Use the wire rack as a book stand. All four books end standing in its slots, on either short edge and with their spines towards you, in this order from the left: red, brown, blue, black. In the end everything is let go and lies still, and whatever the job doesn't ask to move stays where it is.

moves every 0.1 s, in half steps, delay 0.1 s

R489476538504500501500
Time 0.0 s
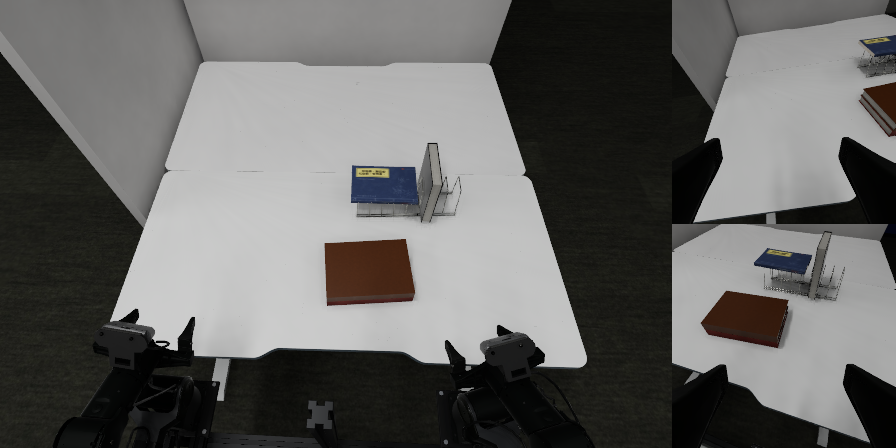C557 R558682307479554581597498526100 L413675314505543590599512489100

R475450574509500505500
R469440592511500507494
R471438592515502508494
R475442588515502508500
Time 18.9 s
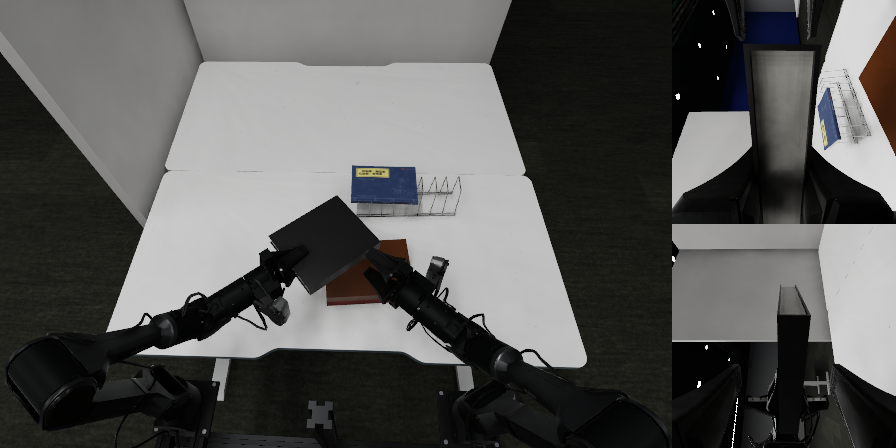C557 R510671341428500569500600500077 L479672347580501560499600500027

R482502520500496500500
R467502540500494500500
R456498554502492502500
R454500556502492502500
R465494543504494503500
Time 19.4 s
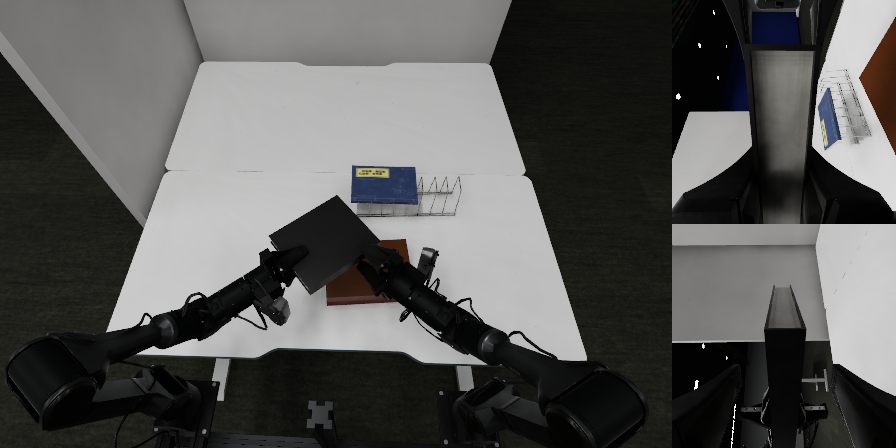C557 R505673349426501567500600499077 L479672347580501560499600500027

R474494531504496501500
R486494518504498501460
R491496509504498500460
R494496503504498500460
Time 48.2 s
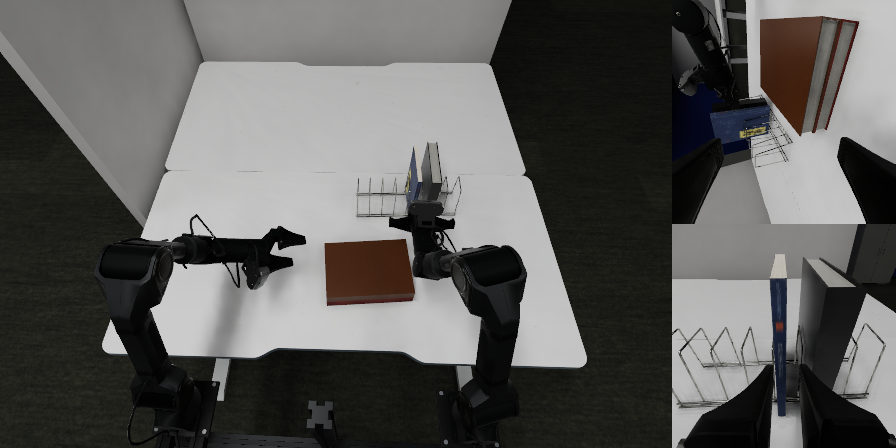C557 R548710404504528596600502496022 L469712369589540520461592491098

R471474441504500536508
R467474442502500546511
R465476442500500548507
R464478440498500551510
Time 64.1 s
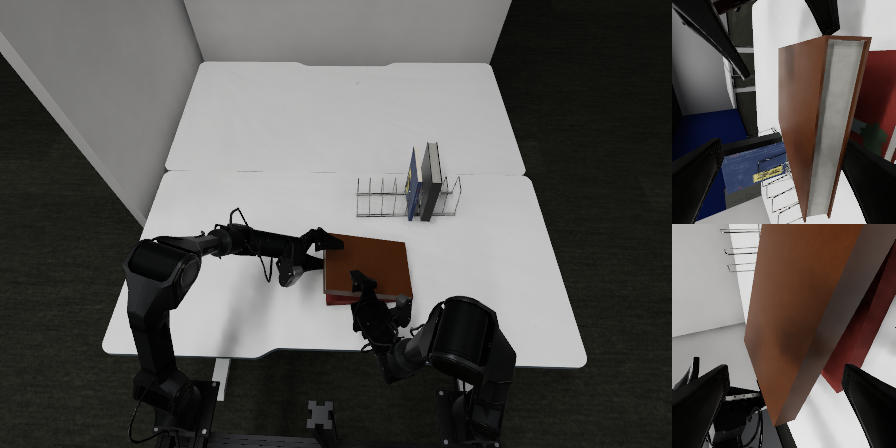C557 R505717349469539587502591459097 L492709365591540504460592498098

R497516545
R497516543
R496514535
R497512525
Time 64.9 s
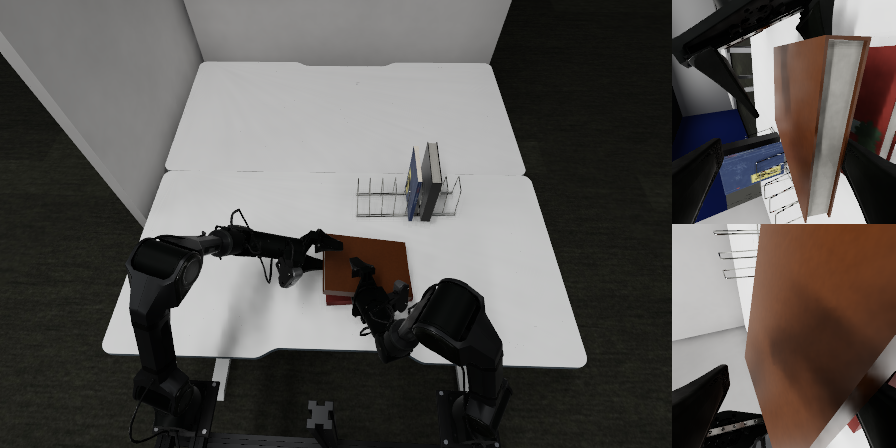C557 R504719358469539587501591459097 L491714366591541505459591500098

R499482504498500500477 L469566492
R500484502500500500477 L454538489
R502488502500502500466 L436504490
R502488502500502500476 L426490485
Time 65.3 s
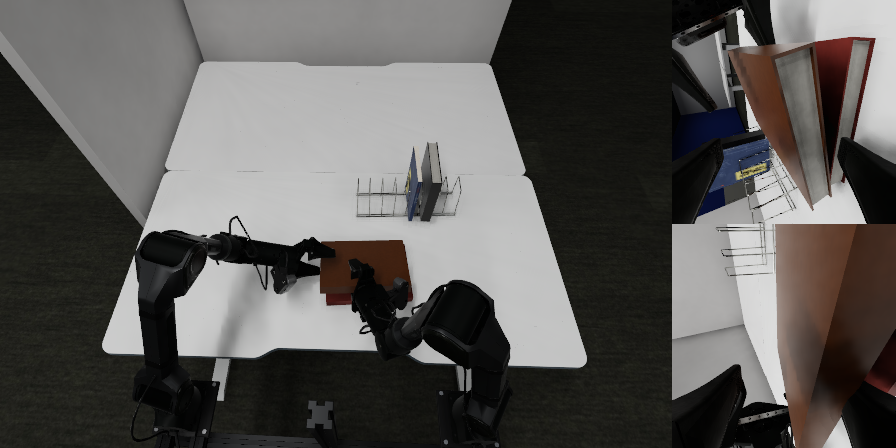C557 R504718358468540586502591459064 L484721367591541507459591499098

R502490502500500502489 L447492482496504499500
R500494500500500502477 L473478491496498499500
R498498498500500502478 L490468503496490499500
R498500496500498502483 L497468504494488499500
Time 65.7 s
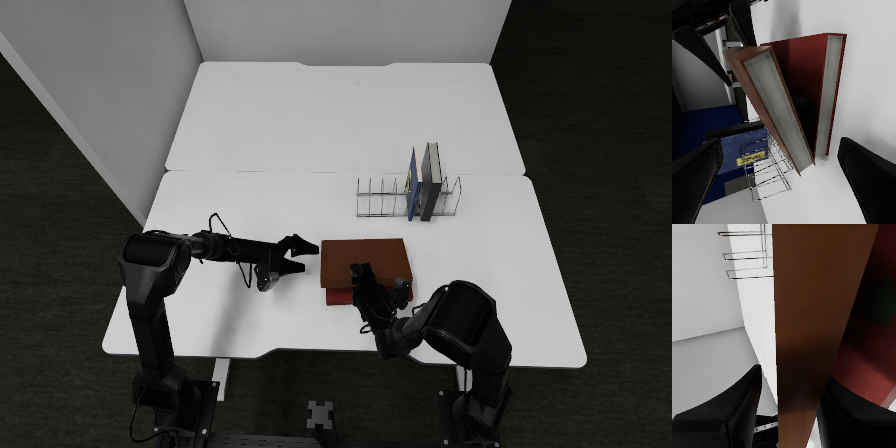C557 R504718358469540586502591459031 L477717368591540508460591499098

R500504496500500502493 L497480506494488501500
R500504496500500502473 L496496502494490501500
R500502496500500502473 L496506499494494501500
R502502498500500500474 L497508494494496501500
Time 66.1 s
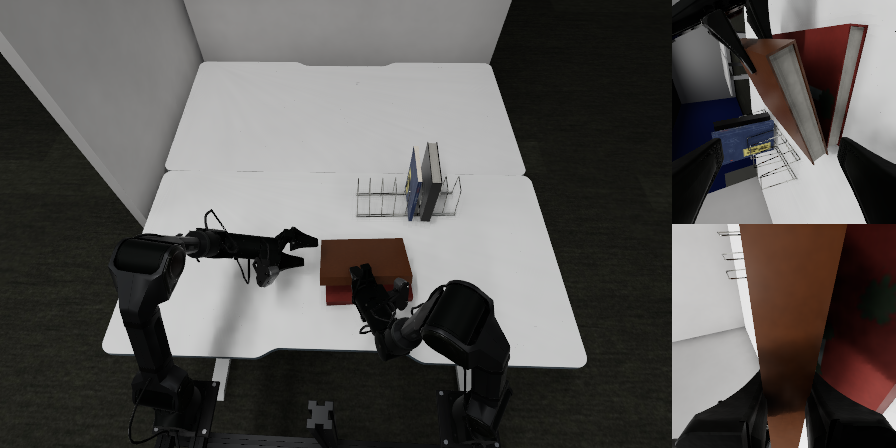C557 R504718358469540587501591459027 L476713369591540512460592497098

L497510494
L499510494
R503476492500498500490 L499510494
R504450487502498498490 L500508496
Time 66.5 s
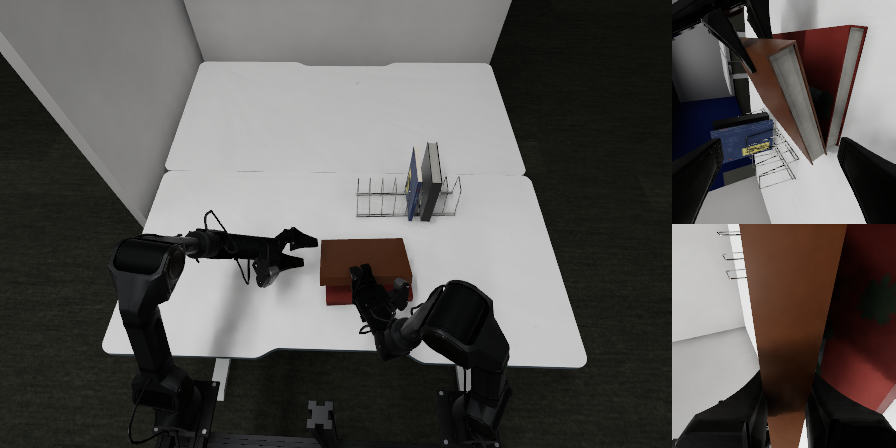C557 R504718358469540586501591459027 L476713369590541512460591496098

R513446492508494487490 L500506498
R521450504515490478490 L500504498
R530468510520484467490
R536478518524482463490
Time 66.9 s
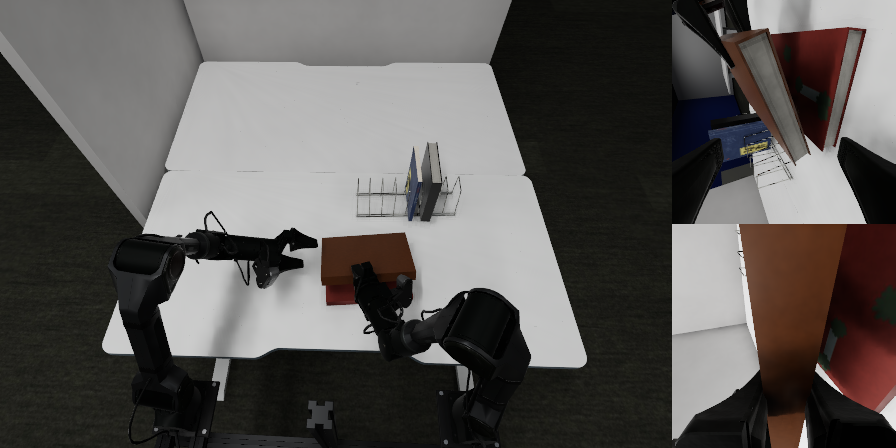C557 R507711357469539587511592463027 L476714369590541513460591494098

R537482522525480459490
R533478524527480458490
R533472526531480458490
R533470526531480458490
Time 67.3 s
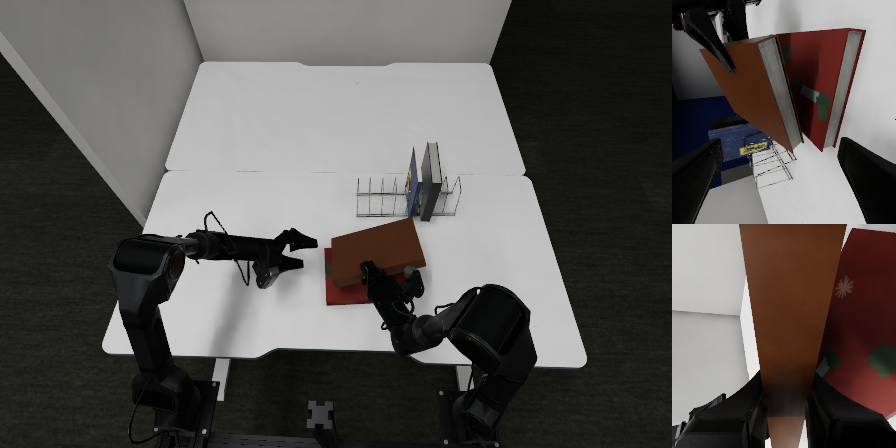C557 R513712360469538587536590474027 L476714369590541513460591494098

R534470528531480458490
R532472528531480458490
R532472528529480458490
R532474530529480458490
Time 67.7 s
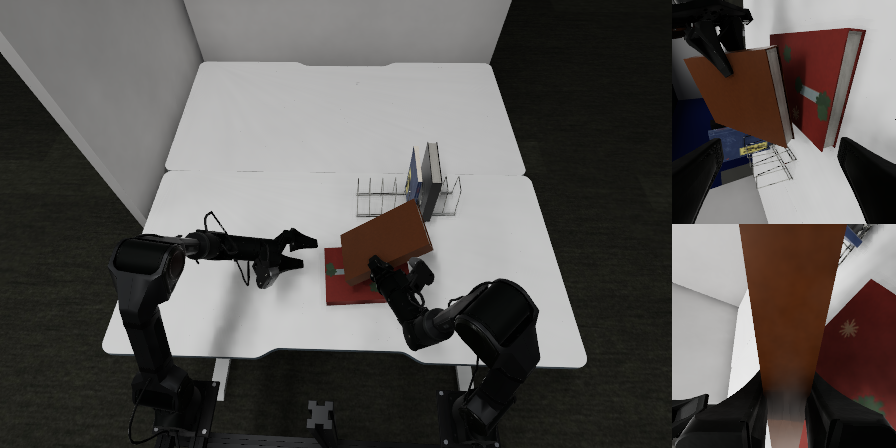C557 R519711364468535588558581489027 L476714369590541513460591494098

R532476530529480456490
R532476530529480456490
R532480532529480456490
R532482534527480456490
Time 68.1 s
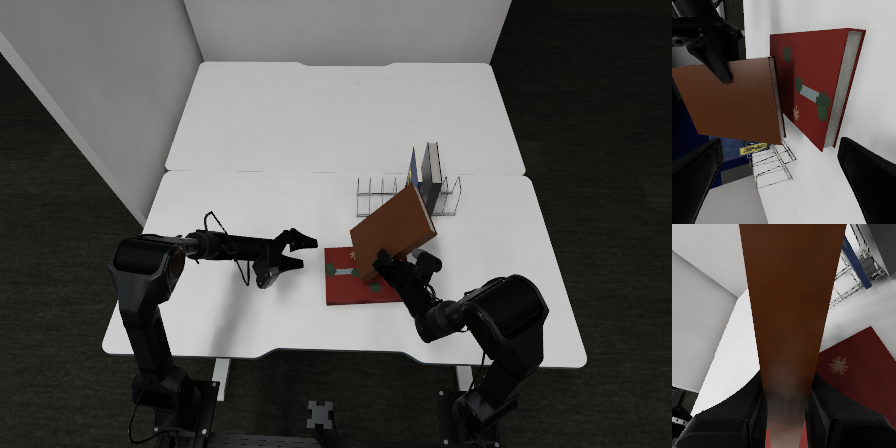C557 R525710368466533588576565504027 L476714369590541513460591494098

R533482536527480456490
R531478540527482456490
R531478542527482454490
R532480544527482454490
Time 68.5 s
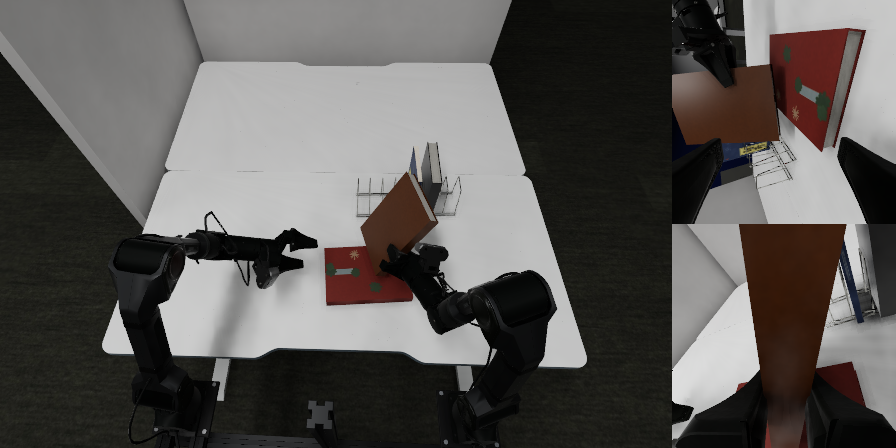C557 R531709373465532588587545519027 L476714369590541513460591494098

R533484542525482455490
R529486539521484459490
R522488532518486468490
R519486526515488474490
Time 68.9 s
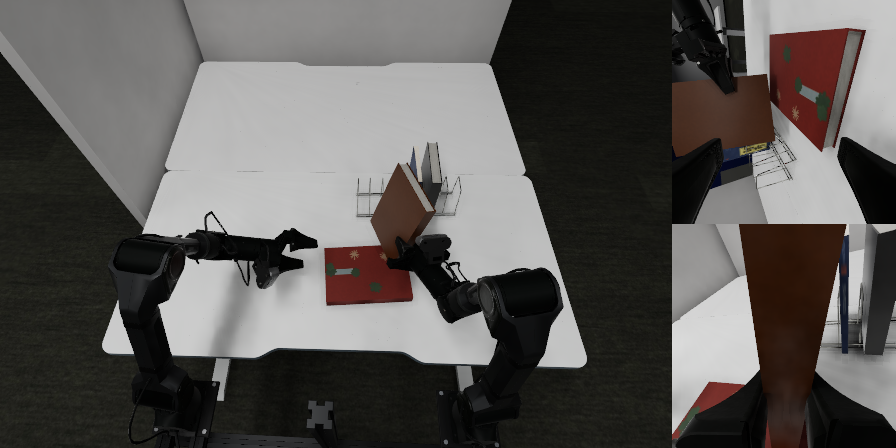C557 R536709379464531588593523530027 L476714369590541513460591494098

R517486524513490478490
R517486522512492480490
R515486520512492480490
R514486518510494483490
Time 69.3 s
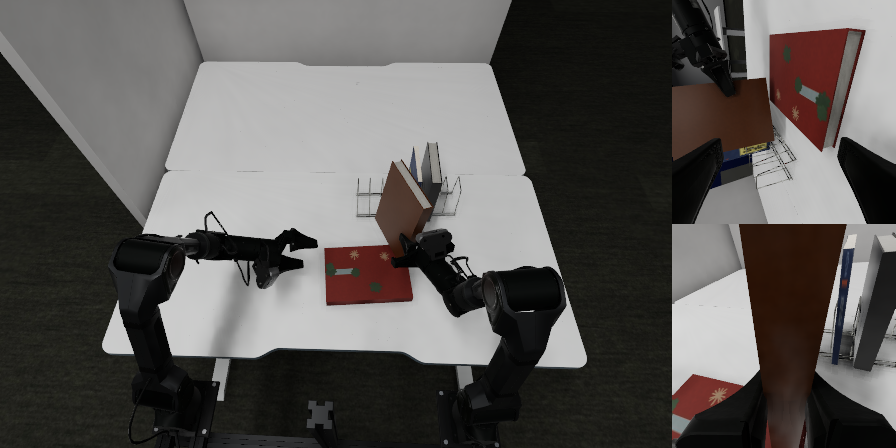C557 R538709381462532587593512536027 L476714369590541513460591494098

R514486518510494485490
R517486520510494485490
R512486517511496489490
R508486513509498493490
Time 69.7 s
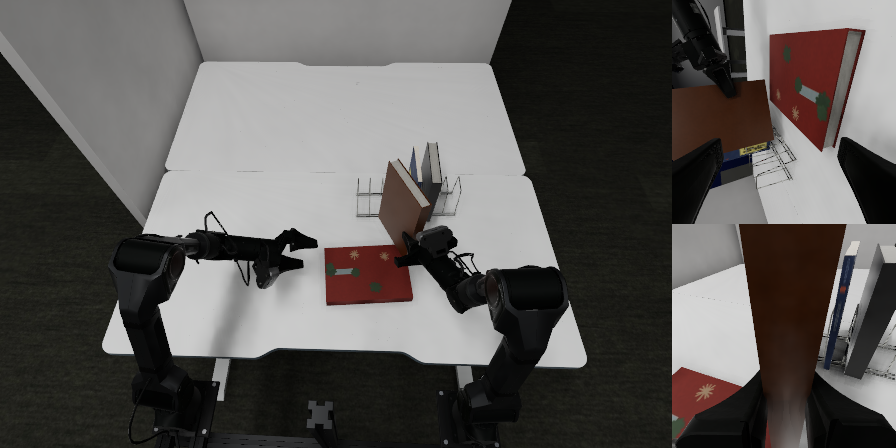C557 R540710383462532587592504539027 L476714369590541513460591494098

R505484509508500497490
R505482509506500499490
R505480509506500499490
R505480509506500499490
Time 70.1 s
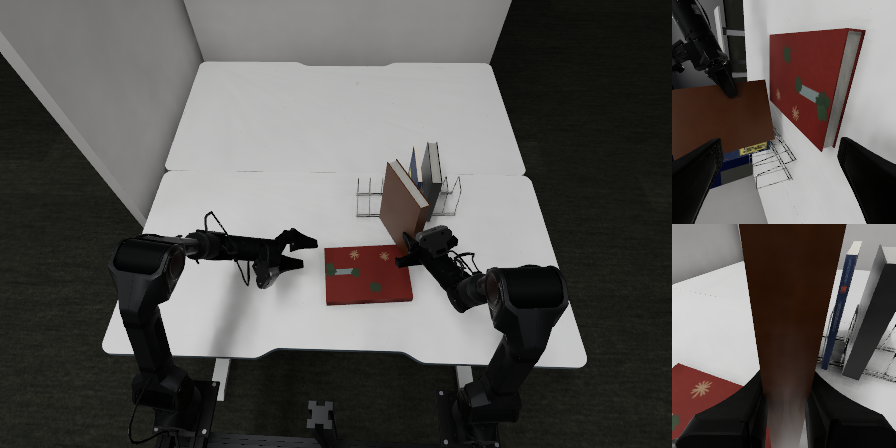C557 R540710383462533586592503539027 L476714369590541513460591494098

R503484508506500499490
R502486504
R500490502
R500492502
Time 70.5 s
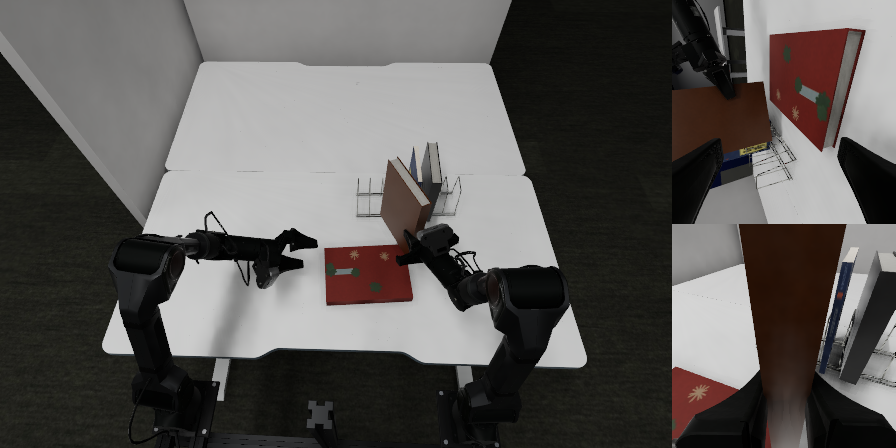C557 R541708384462531587592502539027 L476714369590541513460591494098

R500496502
hold
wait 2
R507506509504500500490
R514512516506498497490
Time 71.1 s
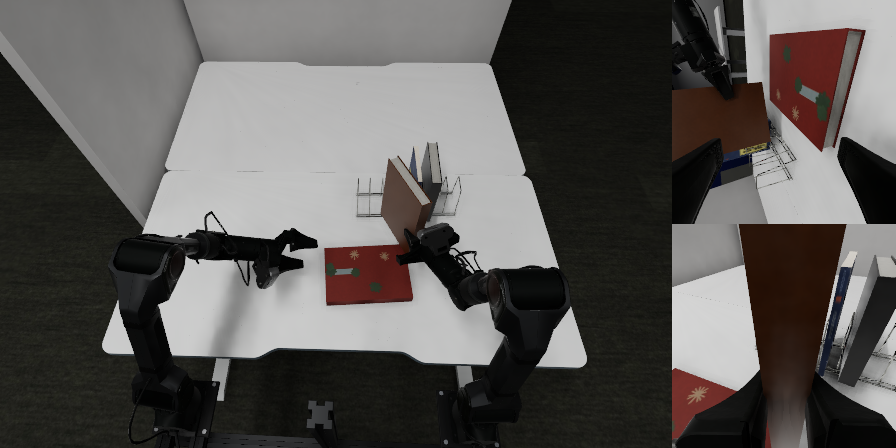C557 R541708384462530587592501539027 L476714369590541513460591494098

R519512520506498497490
R516510518
R516508514
R515506510
